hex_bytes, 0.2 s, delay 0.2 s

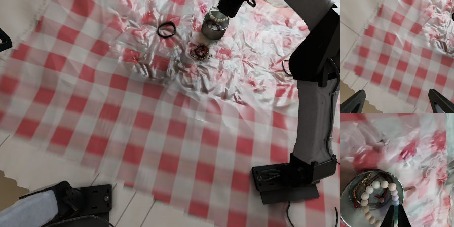R 220 458 570, -8 88 48, 47 -39 79, 7. L -302 237 197, -6 88 48, 99 1 11, 92. Camera 547, 6 94 33, 100 -6 0

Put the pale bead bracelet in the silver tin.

7EC810806800800800FFF800800800800800800000
